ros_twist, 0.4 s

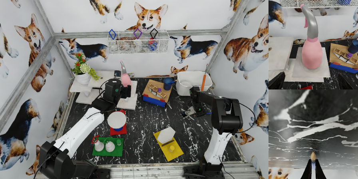R 361 -399 19, 3 -41 -91, 99 12 -2, 7. L 401 136 303, 91 -16 -39, -18 -98 0, 91. Camera -129 67 884, 65 -1 -76, -3 -100 -1

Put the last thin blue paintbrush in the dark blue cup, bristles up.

right_twist: {linear: {x: -0.001, y: -0.002, z: -0.002}, angular: {x: 0.00, y: 0.01, z: 0.00}}
right_gripper: {position: 0.000}
left_twist: {linear: {x: 0.000, y: 0.000, z: 0.000}, angular: {x: 0.00, y: 0.00, z: 0.00}}
left_gripper: {position: 0.091}
